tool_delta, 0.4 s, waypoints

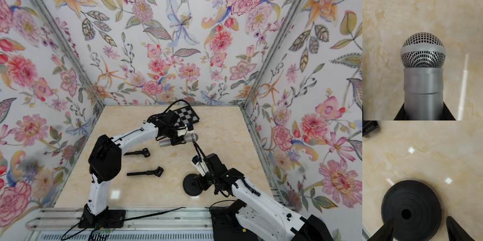R 92 741 225, -43 87 24, 74 19 65, 62. L 14 697 428, 58 81 12, 22 0 -98, 35. Camera 796, 0 77 64, 100 0 0

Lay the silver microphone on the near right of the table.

R495499500500499500500 L512513514491505509465
